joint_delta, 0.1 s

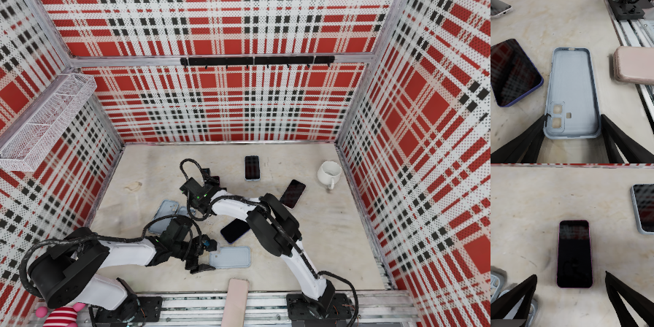R joints 53 128 97 -26 29 39, 397 77 56, 67 6 -74, 8 -100 -1, 96. L joints -39 86 21 11 35 39, 157 47 14, 0 -76 -65, -100 0 0, 75. Camera -119 -69 881, 64 -1 -77, -1 -100 0

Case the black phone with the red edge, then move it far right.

R500502498504501501501 L499502499501499498495
